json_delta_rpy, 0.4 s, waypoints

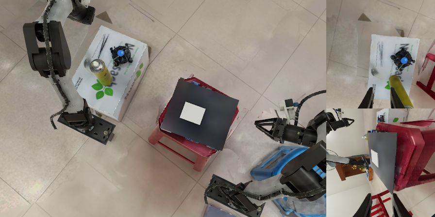R 256 -262 568, -7 90 -44, 4 -44 -90, 32. L 372 498 505, 27 2 -96, 13 -99 1, 26. Camera -23 -29 1552, 18 9 -98, 44 -90 0

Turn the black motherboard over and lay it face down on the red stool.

{"right": {"position": {"x": 10.2, "y": -2.6, "z": -0.8}, "rotation": {"roll": -1.8, "pitch": 1.3, "yaw": -1.9}, "grip": 0.35}, "left": {"position": {"x": 0.1, "y": 0.0, "z": 0.0}}}
